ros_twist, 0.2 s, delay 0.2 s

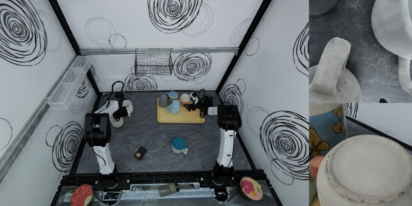R 567 -236 55, 65 68 -34, 71 -70 -2, 95. L 425 307 69, 27 9 -96, 35 -94 2, 40. Camera -131 69 875, 65 -2 -76, -3 -100 0

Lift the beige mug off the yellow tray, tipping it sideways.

right_twist: {linear: {x: 0.023, y: 0.028, z: -0.016}, angular: {x: -0.01, y: 0.00, z: 0.01}}
right_gripper: {position: 0.095}
left_twist: {linear: {x: -0.015, y: 0.000, z: 0.064}, angular: {x: -0.01, y: 0.07, z: -0.01}}
left_gripper: {position: 0.040}
